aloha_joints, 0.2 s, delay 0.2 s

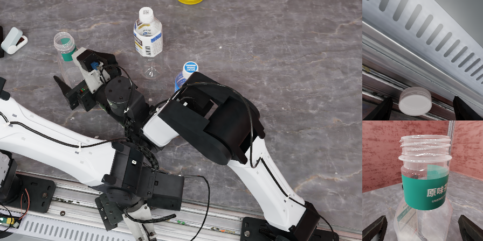R joints 64 132 64 67 7 1, 272 213 111, 54 84 -1, 84 -54 0, 89. L joints -87 99 58 -50 1 55, 5 27 15, -2 4 -100, -59 81 4, 77. Camera -171 -105 847, 44 8 -90, 18 -98 1
[-1.523, 1.732, 1.010, -0.871, 0.013, 0.962, 0.84, 1.109, 2.296, 1.111, 1.172, 0.120, 0.016, 0.98]

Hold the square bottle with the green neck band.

[-1.522, 1.738, 1.008, -0.845, -0.004, 0.963, 0.84, 1.104, 2.317, 1.122, 1.168, 0.107, 0.012, 1.00]
